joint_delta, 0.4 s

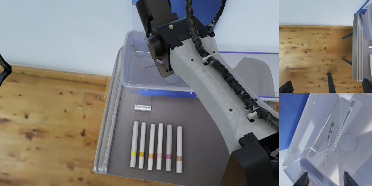R joints 27 114 95 -50 13 85, 431 -57 127, 41 -5 -91, -80 -50 -33, 50. L joints 13 77 98 -84 7 12, 274 273 316, 46 -2 -89, -1 -100 2, 93. Camera 102 -16 704, 36 3 -93, 8 -100 0

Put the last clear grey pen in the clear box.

R580247360334470127510
